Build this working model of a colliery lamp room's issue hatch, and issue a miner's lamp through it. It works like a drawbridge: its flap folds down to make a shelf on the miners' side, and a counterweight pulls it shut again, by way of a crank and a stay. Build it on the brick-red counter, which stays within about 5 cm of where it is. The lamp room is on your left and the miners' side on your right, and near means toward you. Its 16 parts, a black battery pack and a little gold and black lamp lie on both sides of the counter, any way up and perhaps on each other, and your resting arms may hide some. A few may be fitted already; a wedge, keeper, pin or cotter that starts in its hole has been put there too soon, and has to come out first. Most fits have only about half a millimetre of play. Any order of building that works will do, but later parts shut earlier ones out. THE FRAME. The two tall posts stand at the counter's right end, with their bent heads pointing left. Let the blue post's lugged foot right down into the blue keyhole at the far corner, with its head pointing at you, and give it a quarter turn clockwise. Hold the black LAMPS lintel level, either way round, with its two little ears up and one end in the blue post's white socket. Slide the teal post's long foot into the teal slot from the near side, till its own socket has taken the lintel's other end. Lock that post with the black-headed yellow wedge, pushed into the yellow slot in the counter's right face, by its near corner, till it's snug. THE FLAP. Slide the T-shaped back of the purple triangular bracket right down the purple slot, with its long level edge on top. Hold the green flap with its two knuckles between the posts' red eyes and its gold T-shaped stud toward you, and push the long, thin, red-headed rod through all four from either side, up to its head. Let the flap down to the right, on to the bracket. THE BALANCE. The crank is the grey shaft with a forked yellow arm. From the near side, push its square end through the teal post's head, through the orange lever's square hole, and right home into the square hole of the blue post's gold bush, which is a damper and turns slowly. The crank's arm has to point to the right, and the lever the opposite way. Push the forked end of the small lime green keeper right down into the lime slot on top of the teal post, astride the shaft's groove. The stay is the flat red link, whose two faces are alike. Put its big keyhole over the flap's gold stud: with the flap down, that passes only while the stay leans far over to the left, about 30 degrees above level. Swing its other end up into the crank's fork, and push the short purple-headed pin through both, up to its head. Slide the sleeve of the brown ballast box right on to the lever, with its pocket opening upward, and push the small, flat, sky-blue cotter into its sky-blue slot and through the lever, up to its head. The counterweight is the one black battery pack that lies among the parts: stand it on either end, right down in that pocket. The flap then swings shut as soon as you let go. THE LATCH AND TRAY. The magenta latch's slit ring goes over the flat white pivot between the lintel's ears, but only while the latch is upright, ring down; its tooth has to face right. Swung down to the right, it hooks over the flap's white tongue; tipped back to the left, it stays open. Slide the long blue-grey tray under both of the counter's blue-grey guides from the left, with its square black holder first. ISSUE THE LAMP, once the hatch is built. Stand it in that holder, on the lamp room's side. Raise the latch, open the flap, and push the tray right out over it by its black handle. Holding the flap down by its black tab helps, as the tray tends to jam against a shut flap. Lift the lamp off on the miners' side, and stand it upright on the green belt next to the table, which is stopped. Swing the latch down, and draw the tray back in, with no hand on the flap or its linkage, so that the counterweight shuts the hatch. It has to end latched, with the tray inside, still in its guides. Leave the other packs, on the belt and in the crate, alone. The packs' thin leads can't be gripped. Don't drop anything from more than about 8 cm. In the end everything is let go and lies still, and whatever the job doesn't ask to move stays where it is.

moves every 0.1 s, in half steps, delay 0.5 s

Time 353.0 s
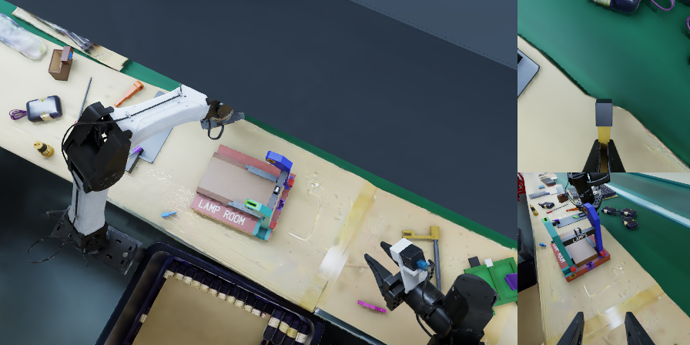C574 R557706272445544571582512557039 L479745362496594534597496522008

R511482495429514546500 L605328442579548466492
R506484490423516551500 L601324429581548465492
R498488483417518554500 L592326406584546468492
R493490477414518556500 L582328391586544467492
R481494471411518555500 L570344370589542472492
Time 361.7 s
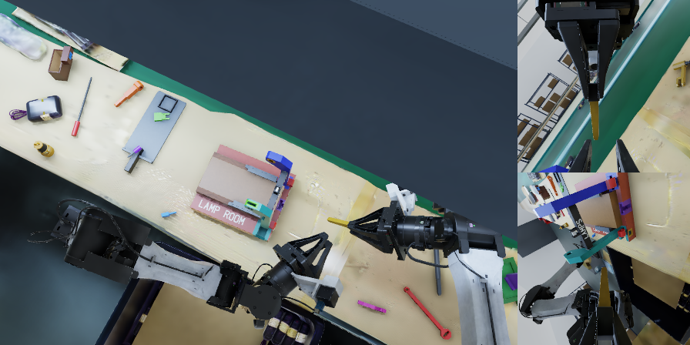C574 R546707282418556515542575449013 L536712276577504564539576448025

L495494504496496495500
L497496504
hold
hold
hold
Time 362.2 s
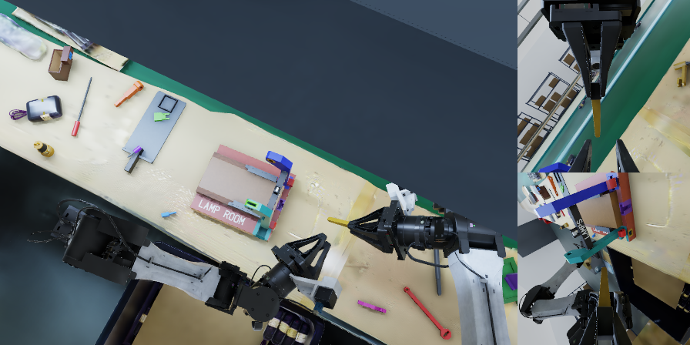C574 R546707282418556515542575449013 L535712276576504565540576449025

hold
R496508500514494497490 L478486513495504503500
R490518498529490495490 L455472526487508502500
R483532497547482491490 L424456541479514502500
R478540495559478489490 L412446547472520502500
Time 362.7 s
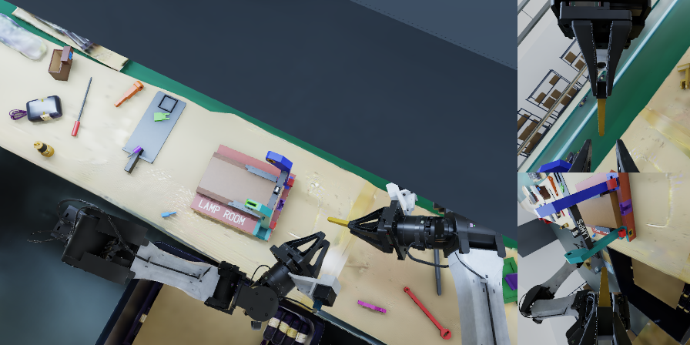C574 R546707282418556515542575449013 L534711277575503566543574448025

R475546503572474487490 L401460548468526507500
R476550510582472485490 L398478546466530512500
R476554514588470484490 L396502542464534518500
R476556519592470484490 L395518540463536520500
R475556521594470483490 L386532540462540523500
